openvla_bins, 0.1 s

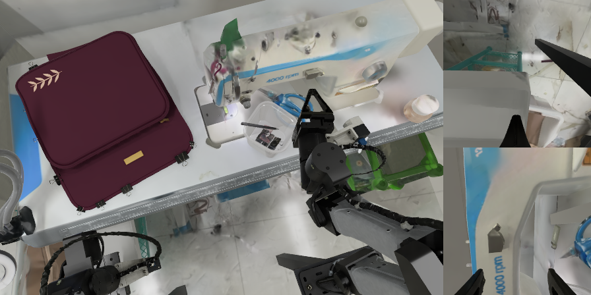R 193 -99 659, 4 -92 40, 5 40 92, 67. L -247 312 734, 1 28 96, 31 91 -27, 0. Camera 751, -1 -31 -95

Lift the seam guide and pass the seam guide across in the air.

128 128 128 128 128 128 185 128 128 128 128 128 128 0
